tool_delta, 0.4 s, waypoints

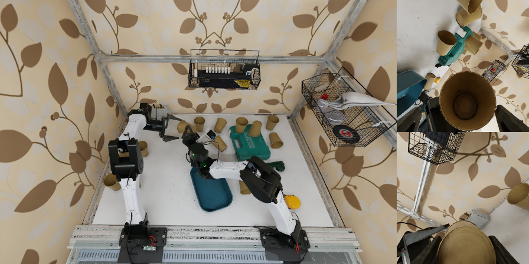R -39 674 557, -16 -5 99, 47 88 12, 56. L -107 687 577, 93 36 12, 21 -75 63, 94. Camera 883, 0 78 63, 100 0 0

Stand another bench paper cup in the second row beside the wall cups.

R501501500499501500490 L486508541501504504483
